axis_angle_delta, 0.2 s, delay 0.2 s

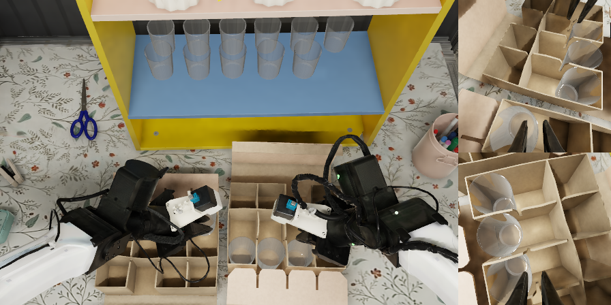R 235 -144 91, 17 49 -86, 96 -29 3, 14. L 259 36 79, 18 -73 -66, -97 -25 0, 15. Camera 2 -8 869, 46 0 -89, -1 -100 0

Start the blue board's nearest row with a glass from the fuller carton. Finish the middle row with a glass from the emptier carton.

right position: -0.7 -0.2 -1.8; rotation: -0.39 0.89 -0.23 2.4; gripper: 1.4
left position: 0.2 -0.2 -0.6; rotation: -0.05 -0.62 0.79 0.7; gripper: 1.4
